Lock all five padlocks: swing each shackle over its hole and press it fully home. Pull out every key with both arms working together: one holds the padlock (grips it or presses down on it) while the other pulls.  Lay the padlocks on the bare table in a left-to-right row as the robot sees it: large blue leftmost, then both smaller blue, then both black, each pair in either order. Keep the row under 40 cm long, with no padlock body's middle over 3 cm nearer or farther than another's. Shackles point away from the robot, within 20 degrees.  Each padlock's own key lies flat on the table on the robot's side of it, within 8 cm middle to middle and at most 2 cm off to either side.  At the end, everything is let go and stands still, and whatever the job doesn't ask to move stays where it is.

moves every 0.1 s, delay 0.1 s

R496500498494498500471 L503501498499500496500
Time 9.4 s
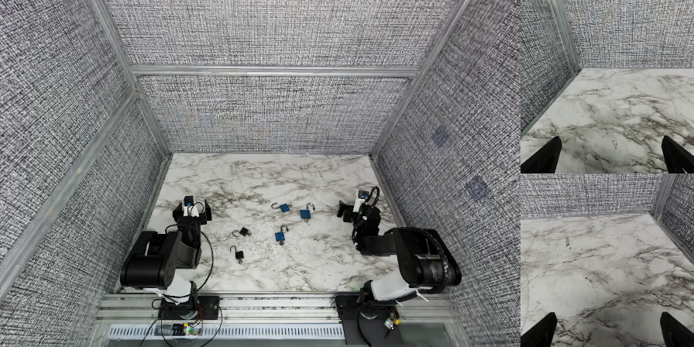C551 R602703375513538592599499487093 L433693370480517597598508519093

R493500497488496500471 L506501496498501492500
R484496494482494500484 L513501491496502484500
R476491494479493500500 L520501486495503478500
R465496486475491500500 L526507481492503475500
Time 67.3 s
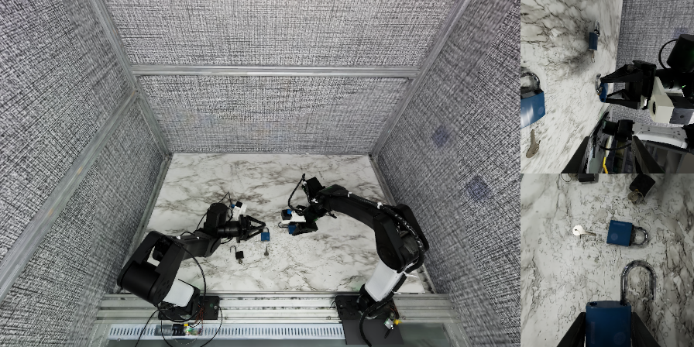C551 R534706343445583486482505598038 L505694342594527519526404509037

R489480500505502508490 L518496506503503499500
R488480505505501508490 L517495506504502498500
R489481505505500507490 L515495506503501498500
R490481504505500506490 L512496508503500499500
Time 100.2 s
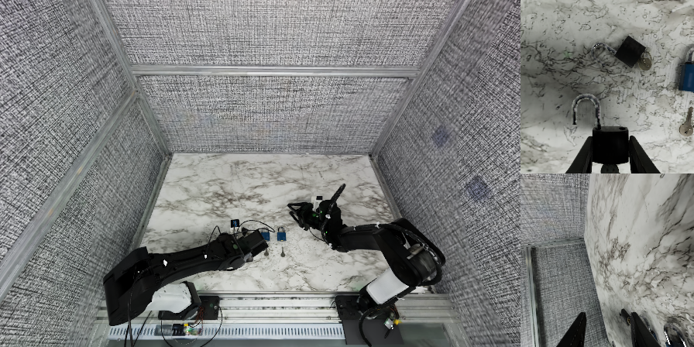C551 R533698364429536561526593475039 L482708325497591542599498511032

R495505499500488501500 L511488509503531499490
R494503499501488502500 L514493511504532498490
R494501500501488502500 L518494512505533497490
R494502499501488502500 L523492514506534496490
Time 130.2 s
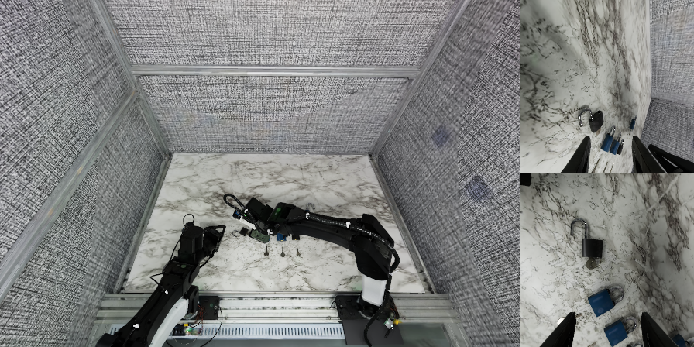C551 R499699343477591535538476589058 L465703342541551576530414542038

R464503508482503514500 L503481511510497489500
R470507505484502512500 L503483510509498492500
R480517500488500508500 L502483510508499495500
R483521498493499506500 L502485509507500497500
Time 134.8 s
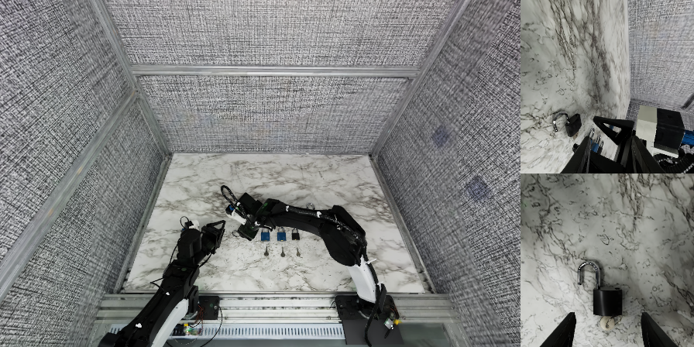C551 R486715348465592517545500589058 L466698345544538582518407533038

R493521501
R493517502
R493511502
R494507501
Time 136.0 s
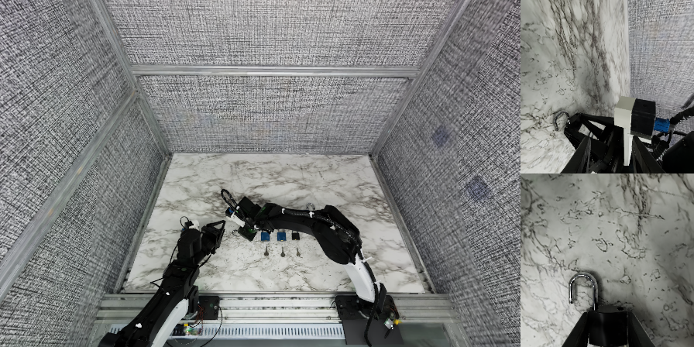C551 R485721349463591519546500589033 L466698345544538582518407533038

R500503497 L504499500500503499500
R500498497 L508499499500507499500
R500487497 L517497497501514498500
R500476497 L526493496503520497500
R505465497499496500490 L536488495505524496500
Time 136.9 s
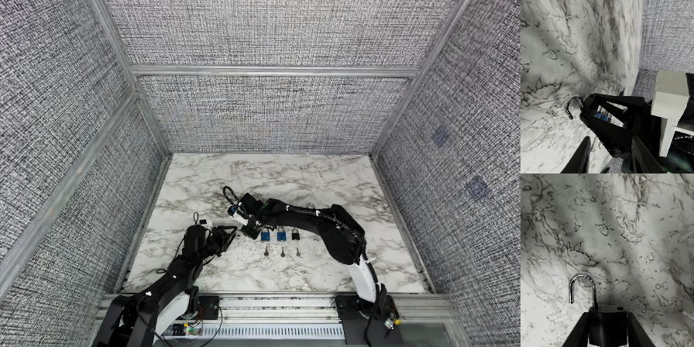C551 R490715347465592514541502591033 L479702341567540562525409532038

R523469496503484509490 L536473501510517495500
R524478494503482510490 L536477500509517495500
R526482491503482509490 L536480498507517496500
R527477493504481511490 L536479499507517495500
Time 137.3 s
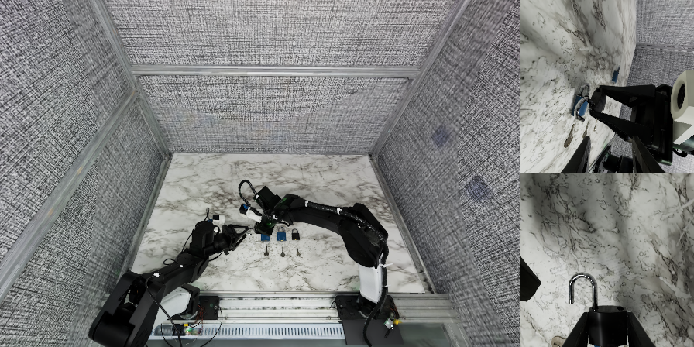C551 R502710346460591508531505595033 L490700340579536550527407525038

R525471498506481513490 L534478499508517495500
R525472496505481513490 L534481498507517495500
R528474494505480513490 L532482497506519495500
R530477492504478513490 L530482496506520495500
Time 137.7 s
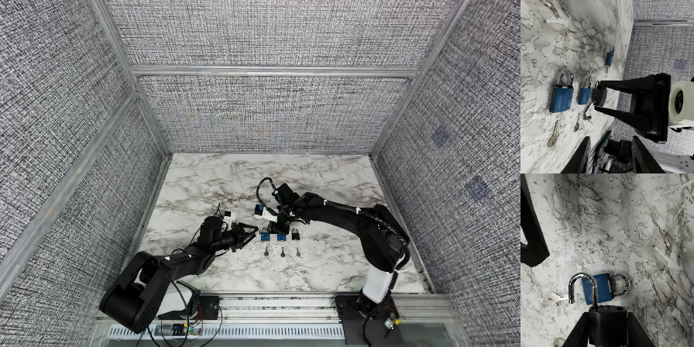C551 R514707346453588504519506598033 L499698339587532538527405518038

R527480490503480511490 L526483497506518496500
R526481488503478511490 L525485496506517496500
R523482486503478511490 L523489496505515496500
R519483485502479510490 L520491497504512497500
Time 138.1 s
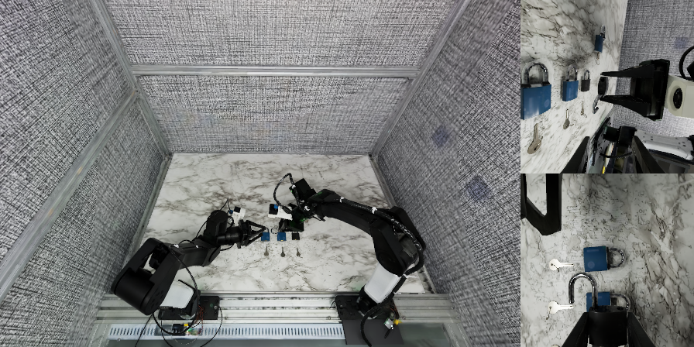C551 R525705346446584498504505600033 L506696338593529525526404512038

R515484485501481509490 L521493499503509497500
R510485485501483509490 L522492501504506498500
R506485486500486508490 L519493502503504498500
R501486488500490507490 L517493504503502498500
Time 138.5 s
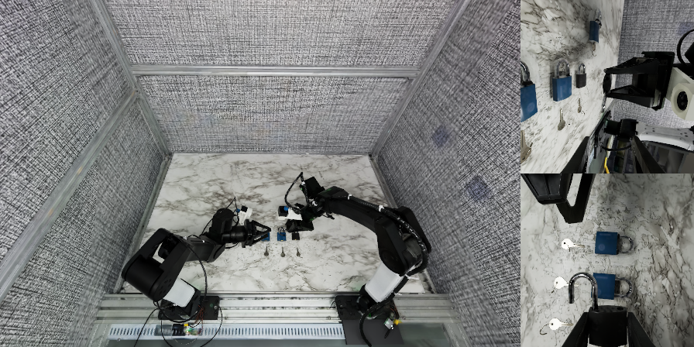C551 R531704345443582491491504599033 L511696337595527517526404509038

R498486490500493506490 L515494506
R496487491500495505490 L515495507
R496487492500496505490 L514494507
R496487493499496505490 L511493508
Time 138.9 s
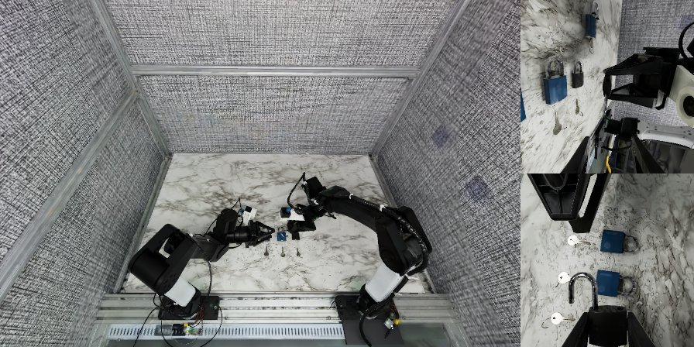C551 R532704344442581489486503599033 L514697337595527516526404507038

R496487493499497505490 L512493508
R496487493499497505490 L513495507
R496487494500497505490 L512495506
R496487494500497505490 L509495506
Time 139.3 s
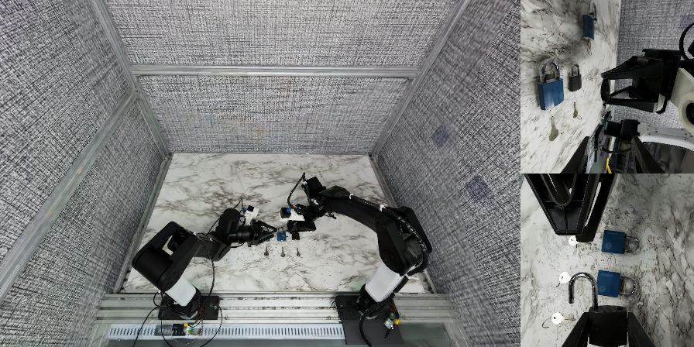C551 R532704344442581489485503599033 L516697338595526516526404506038

R496487494500497504490 L507493506
R496487494499497504490 L506493506
R496487494499498504490 L506493505
R496487494500498505490 L506493505
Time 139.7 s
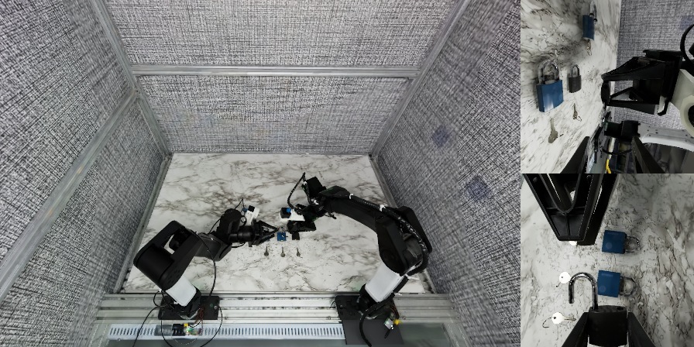C551 R532704344442581489485503599033 L517697338595526516526404506038

R496487495500498505490 L506494505
R496487494500498505490 L506494505
R496487495500498505490 L506494505
R496487494500498505490 L506494505
R496487494500497505490 L506494505
R496487495500498505490 L505495504
R496487495500498505490 L503497502
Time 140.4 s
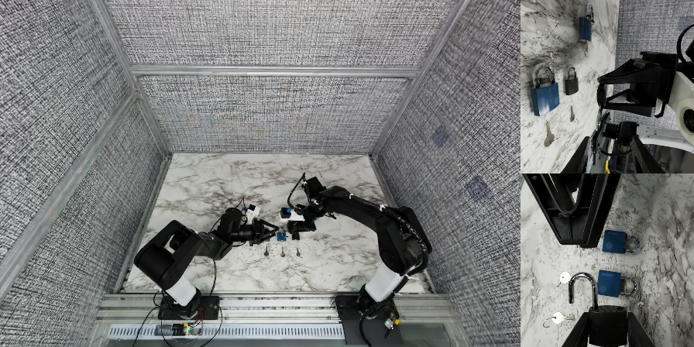C551 R532704344442581488485504599033 L518696339595525517525403505038

R496487494500498505490
R496487495500498505490
R496487494500498505490
R496487494500498505490
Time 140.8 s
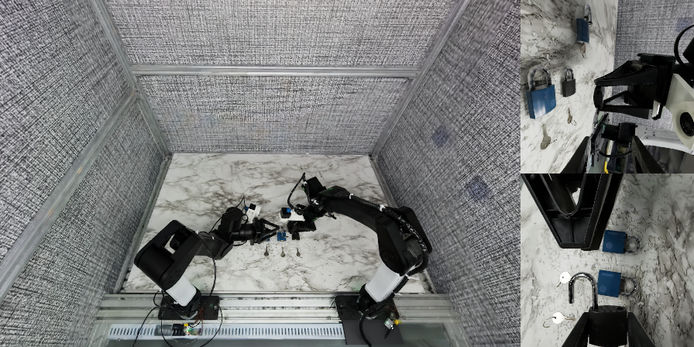C551 R532704344442581488485504599033 L518695339595525517525403506038

R496488494500498505490
R496488494500498505490
R496488494500498505490
R496487495500498505490
R496487495500498505490
R496489495500498504490
R497492495499498503490
R497492496499498503490
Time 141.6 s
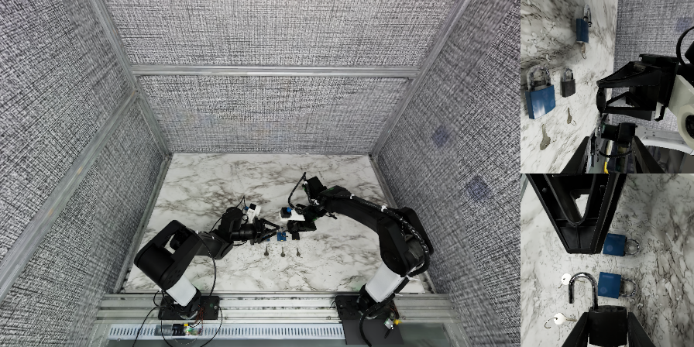C551 R532702343441580489485503599033 L518695339595525517525403506038

R497492496499498503490
R497492496499498503490
R498493496499498503490
R498493496499498503490
R498493497
R498493497
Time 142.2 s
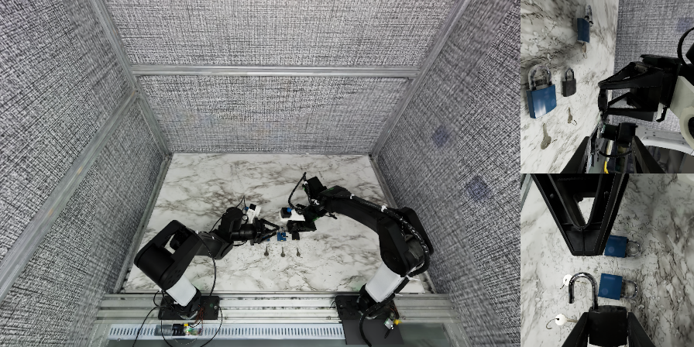C551 R532702343440579488484503599033 L518696339595526517525403506038

R499494498
R499494498
R499495498 L503502500500501499500
R499496499 L506505501500502499500
R499497499 L512509502500503498500
R500497500 L517509503501503496500
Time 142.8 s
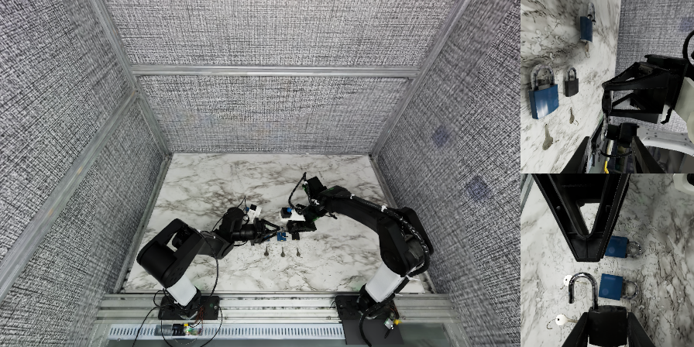C551 R532702343440579488484503599033 L519698339595527516526404507038

R499497499 L517505503503503496500
R499498499 L515501503503502496500
R499498499 L509494504504500496500
R499498499 L504493504504499496500
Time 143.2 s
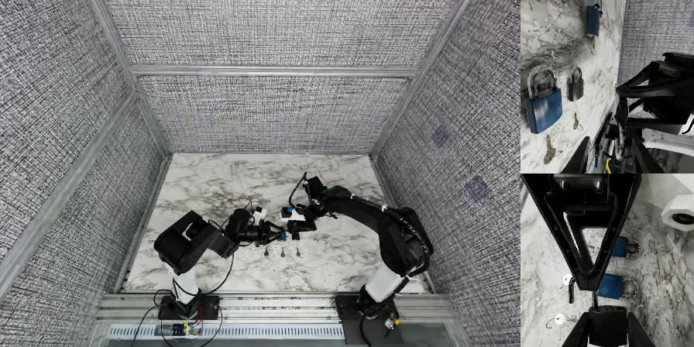C551 R532702343440579488484503599033 L524702339596526512525404508038

R499498499 L501494503503499497462
R499497498 L500496502502499498462
R498498498 L500498501501499498484
R498497498 L498502501
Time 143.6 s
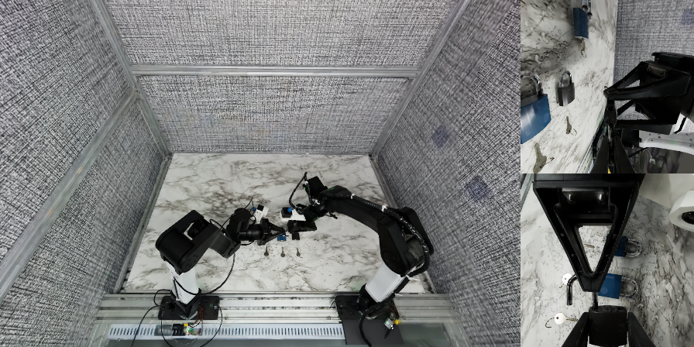C551 R532702343440579488484503599033 L525700340596523513523403505004

R498497498 L498502501
R498497498 L498502501
R498497498 L498502501518503502496
R498497498 L498502501535507505496
R498497497 L498502500557512508496
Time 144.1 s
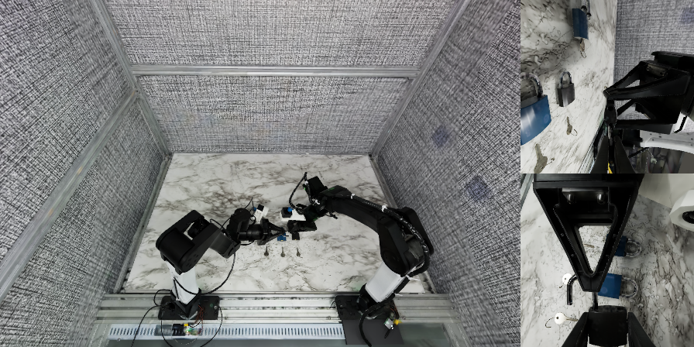C551 R532702343440579488484503599033 L525700340596523513523403500004

R498497497 L498502500571515510496
R498498496 L498501500581517511496
R498498495 L498501500586519512496
R498498494 L498501500588519512496
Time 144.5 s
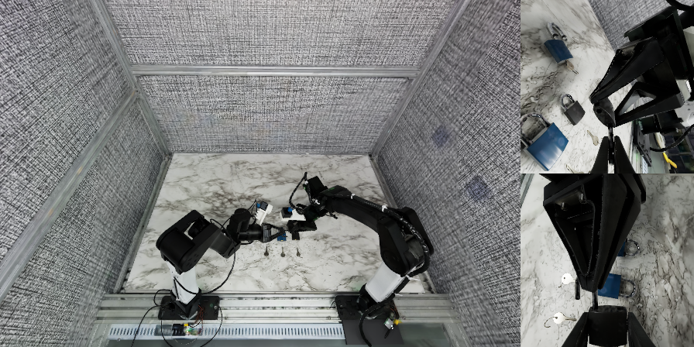C551 R532702344440579488483502599033 L525700340596524513527422443004

R498498494 L498500499589520512496
R499498493 L498500499591521512496
R499498493 L499499499592521512496
R499498493 L499499498593522513496
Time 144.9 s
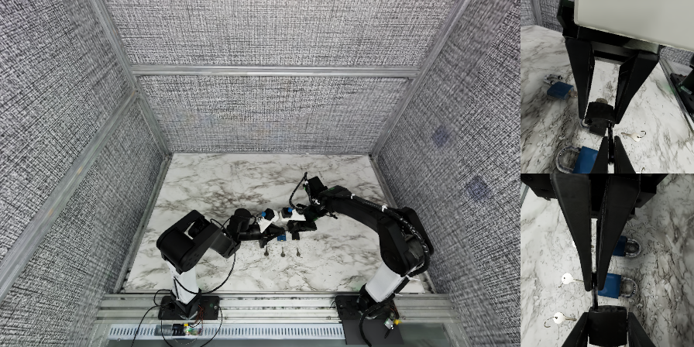C551 R532702343440579488483502599033 L525700340596524514517487402004

R499497492 L499499498594522513496
R499497492 L499499498595523513496
R500497492 L499499498595523513496
R500497492 L499499497590522513496
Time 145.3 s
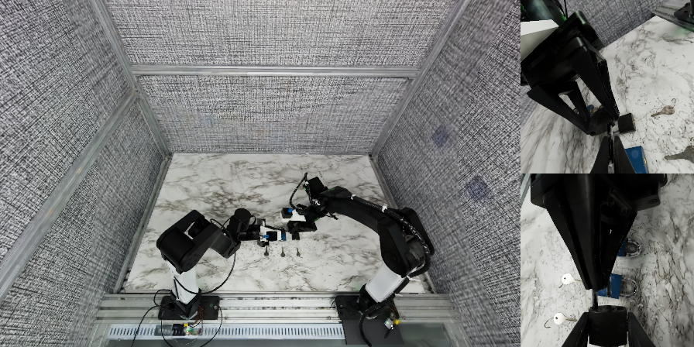C551 R532702343440579488484502599033 L526700340596524514496561421004

R500497493 L499499497585521512496
R495493492499499503490 L500499497563516508496
R491489491499497505490 L502500496540511505496
R482480490500495511490 L506500495522508502496
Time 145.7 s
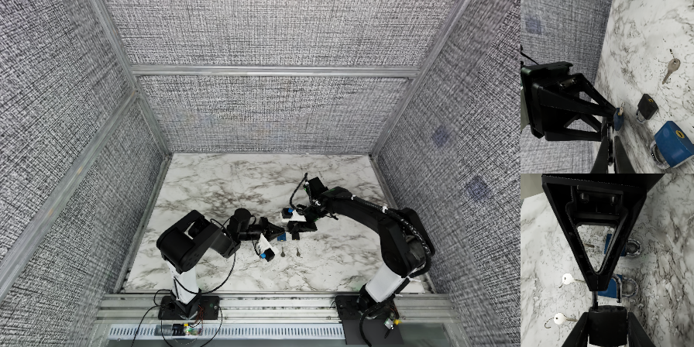C551 R532702343440579489484502599033 L526700340596524515479596480004

R473472488500493516490 L510500494512506501496
R465464486501490522490 L513500493508506500496
R457456485502488527490 L515500491505506500496
R453453485502487529490 L515500491504506500496
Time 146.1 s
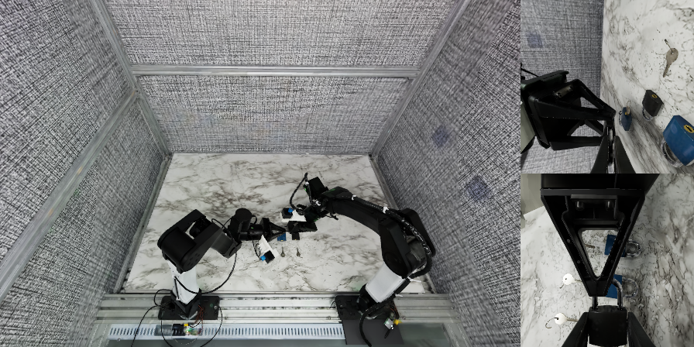C551 R532702343440579489484502599033 L527700340596524515477597493004

R450449485502486531490 L516499491502505499496
R451449486503486531490 L514499492501505499496
R452449486503486531490 L513499492501505499496
R452450486503486531490 L513499492501505499496
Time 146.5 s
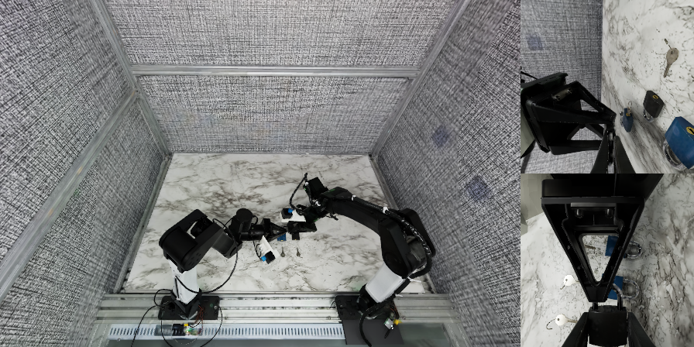C551 R532702343439579488484502599033 L527700340596523514477597495004

R452450486503486531490 L513499492501505500496
R457454486502487527490 L512499492501505500496
R462459487502489524490 L511500493501504500496
R473470489501492518490 L508501495501503500496
R484480491500495511490 L505501497500502500496
R485481491500495511490 L505501496
R495491492499497504490 L502502498
R505500494498500498490 L499503500500500501496
R506502494498500497490 L498503500
R511506495498501494490 L497504500
R515511496498502491490 L496504501
R515510495498502492490 L496504501499499501534
R514510495498502492490 L496504500499500501534
R513510496499502492490 L497504500499500501523
R510507499500501494490 L497504500
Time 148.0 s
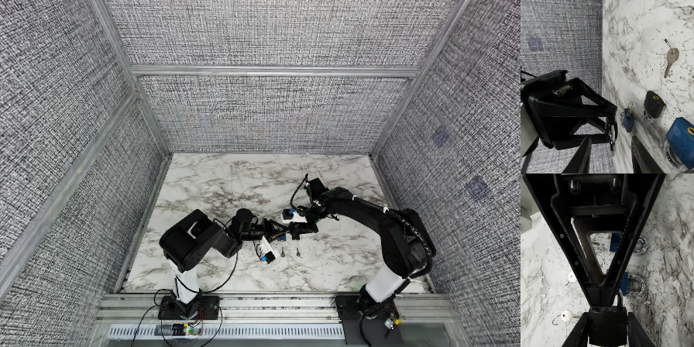C551 R534703341441580487484505599033 L528700340596523514477597496037

R509507500501501494490 L497504499
R508506500501501494490 L497504499
R505505500501501496490 L492503498
R503503500501501497490 L488501498
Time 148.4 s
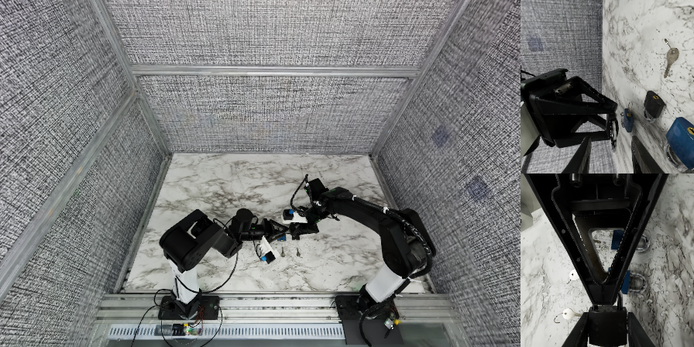C551 R534703341442580486485506599033 L528700340596523514477597496037

R500501500502500499490 L483500496
R499500500 L481499493
R497499501502500500490 L482497491
R497498501502500501490 L485497490
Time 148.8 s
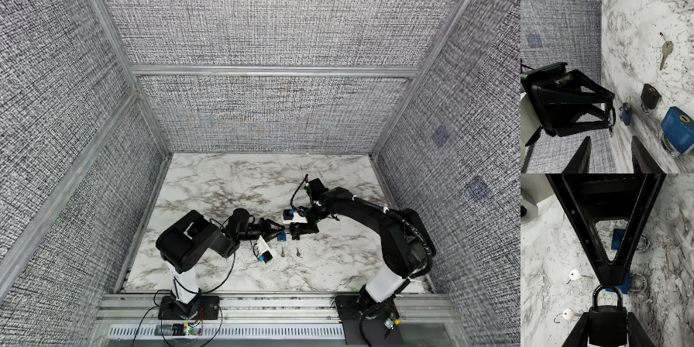C551 R534703341442580486485506599033 L524700341596524516477597496037

R497497501 L487500491498502500500
R496497501502499502490 L488501490497502501500
R495496501 L487501490497502501500
R494496501502499502490 L487499491498502500500
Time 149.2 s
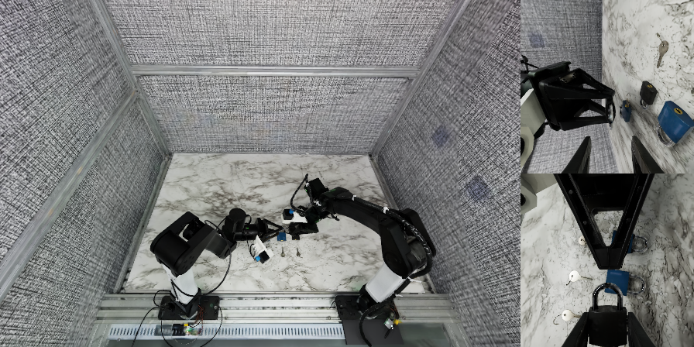C551 R533703341441579486484505599033 L521699340596523516477597496037

R495496501 L488500491498502500500
R496496501 L492502491498502501500
R496497501 L494502492498502501500
R497497501 L495501492498502500500
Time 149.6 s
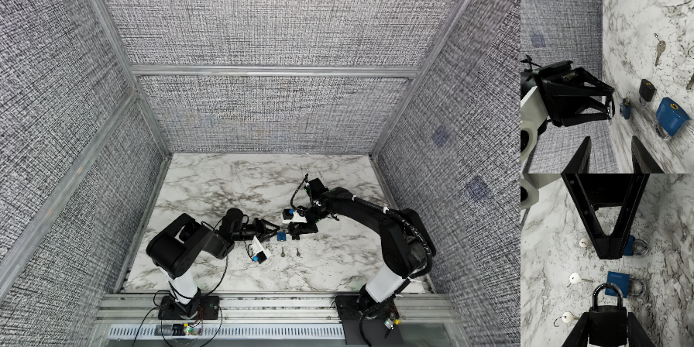C551 R533702341440579486484505599033 L520698340596523517477597496037

R497497501 L495502493497502500500
R497497502 L495502493497502501500
R497497502 L495502493497502501500
R497498502 L495502493498502501500
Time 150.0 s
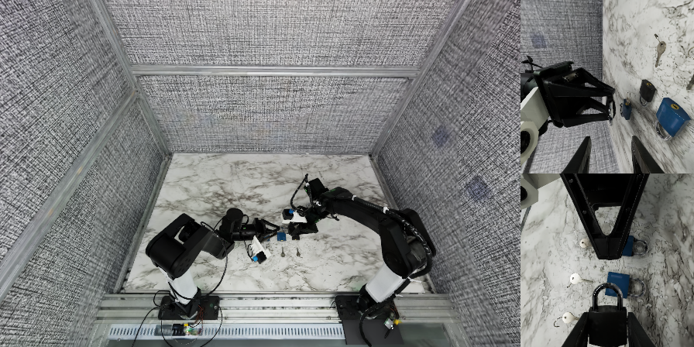C551 R533702341440578486484505599033 L520698339596523516477597496037

R497497502 L495502494
R497497502 L495501494
R497497502 L495501494
R497497502 L495501494
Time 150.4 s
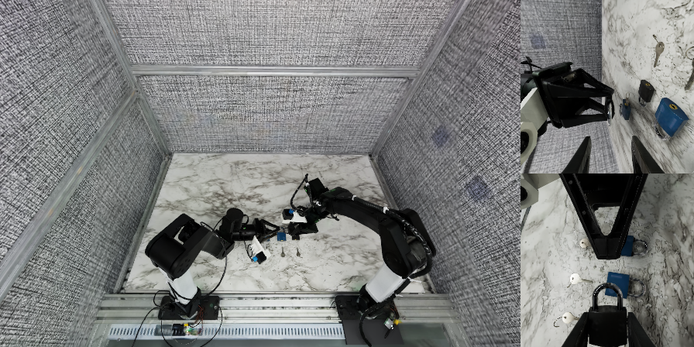C551 R533702341440578486484505599033 L519698339596524516477597497037

R497497502 L495501494497502500500
R498498502 L495501494
R499498502 L495501494
R500498502 L496501494
R500499502 L496501494
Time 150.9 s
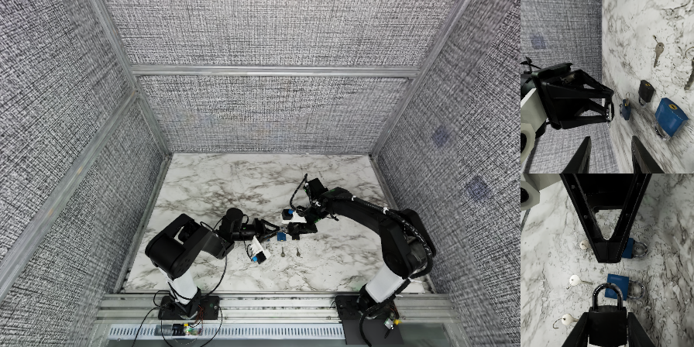C551 R532702341439578486483504598033 L519698339596524515477597497037

L496502494
L496502495
L496502495
L496502495
L496502495
L496502495
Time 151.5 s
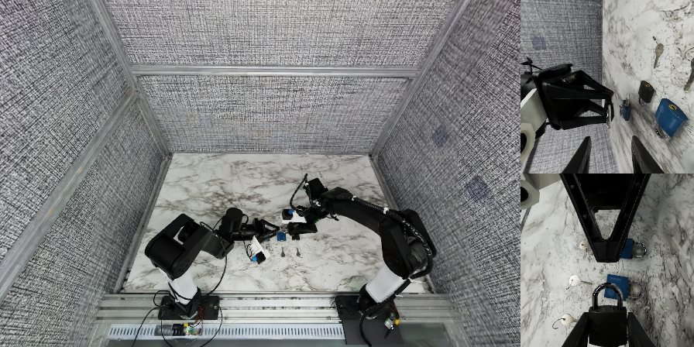C551 R532702341439578486483504598033 L519698339596523515477597496037

L497502496
L499501497
hold
hold
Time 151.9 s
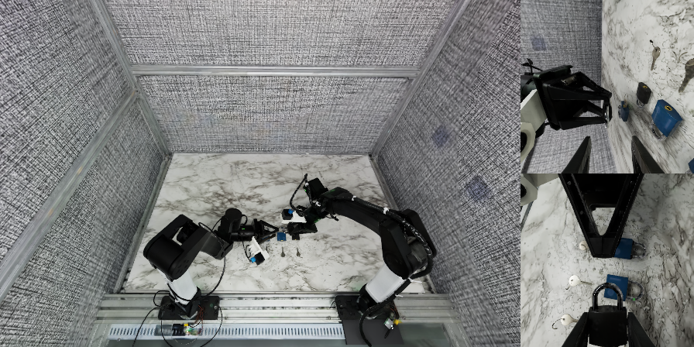C551 R532702341439578486483504598033 L518698338596524514477597495037

hold
R501500501499506499490 L503501499500495500500
R502500502498512497490 L505501499500490500500
R504501502496519496490 L512499500500481500500
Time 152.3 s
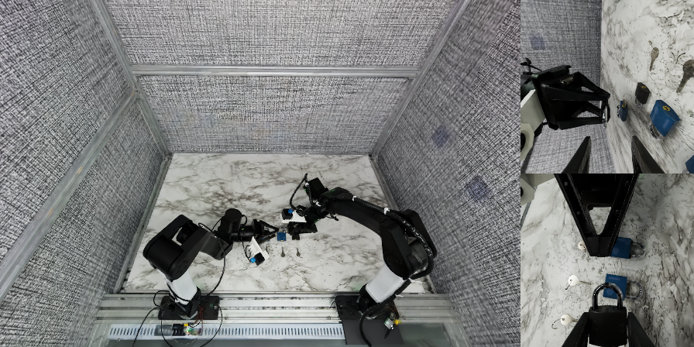C551 R532701342439579488485503599033 L518699337596525515476597494037

R507505500494524494490 L519494502501475499500
R510510500491527493490 L525490506503469499500
R512510503491529493490 L527489512503465498500
R513510505492530493490 L528488515503462498500
